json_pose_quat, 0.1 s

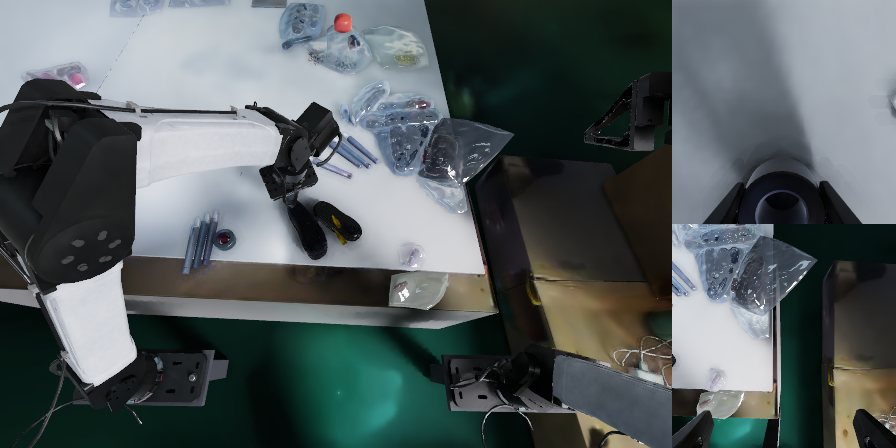R 270 -352 315, 47 1 -88, 0 -100 -1, 95. L 388 103 22, 36 20 -91, 46 -89 -2, 49. Camera 33 -5 548, 44 -1 -90, 2 -100 2
{"right": {"position": [0.270, -0.352, 0.315], "rotation": [0.005, -0.970, 0.000, -0.243], "gripper": 0.095}, "left": {"position": [0.388, 0.103, 0.022], "rotation": [0.056, -0.951, -0.229, -0.201], "gripper": 0.049}}

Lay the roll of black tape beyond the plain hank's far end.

{"left": {"position": [0.389, 0.102, 0.023], "gripper": 0.062}}
